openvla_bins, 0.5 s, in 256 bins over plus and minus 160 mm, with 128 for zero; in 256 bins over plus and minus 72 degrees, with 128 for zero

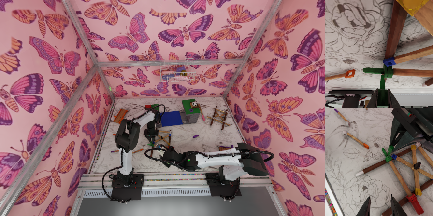R -3 296 752, -56 6 82, 57 -70 43, 28. L -81 247 865, -2 89 45, 100 5 -7, 13. Camera 886, -1 -64 -77

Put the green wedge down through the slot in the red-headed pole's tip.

128 128 128 128 128 128 82 129 128 131 130 127 126 0
